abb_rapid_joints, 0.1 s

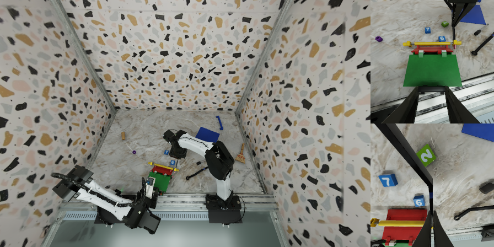R joints 48 110 84 -63 0 61, 244 -36 69, 2 1 -100, -23 -97 -1, 4. L joints -114 81 42 -61 -49 -104, 49 94 90, 74 -19 -64, -24 -97 1, 47. Camera -133 -52 872, 64 -3 -76, 0 -100 4
T_ROB_R: MoveAbsJ [47.8,109.8,84.1,-63.1,-0.2,60.8], vmax, fine, tool0;
T_ROB_R: g_MoveTo 3.8;
T_ROB_L: MoveAbsJ [-113.7,80.7,42.2,-61.4,-49.0,-103.9], vmax, fine, tool0;
T_ROB_L: g_MoveTo 47.5;

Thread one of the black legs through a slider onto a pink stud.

T_ROB_R: MoveAbsJ [48.2,108.6,82.8,-61.9,1.1,61.4], vmax, fine, tool0;
T_ROB_R: g_MoveTo 0.0;
T_ROB_L: g_MoveTo 2.8;
